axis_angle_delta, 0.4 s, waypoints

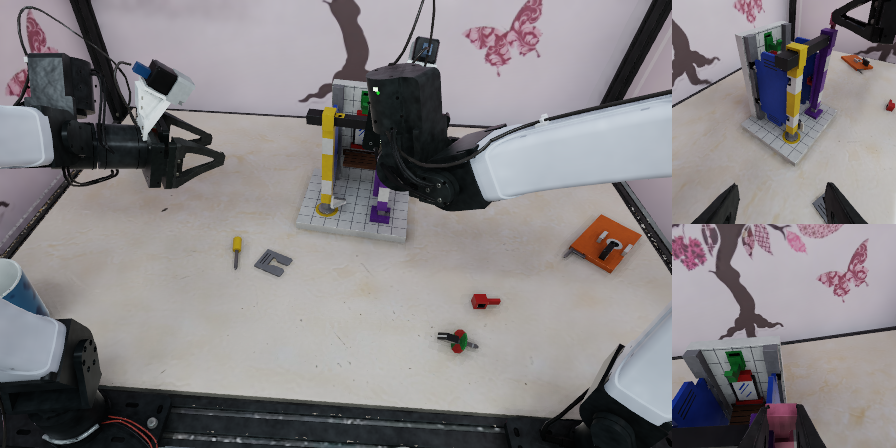R 376 -75 236, 98 -11 -17, -12 -99 -8, 19. L 316 205 192, 51 -80 -31, -85 -53 0, 58. Camera -193 5 543, 72 2 -69, 5 -100 3

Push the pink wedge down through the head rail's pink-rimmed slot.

right position: -0.1 0.0 -0.3; rotation: -0.81 0.34 0.48 1.1; gripper: 3.0
left position: 0.0 0.0 0.0; rotation: -0.40 0.81 -0.42 0.1; gripper: 5.9
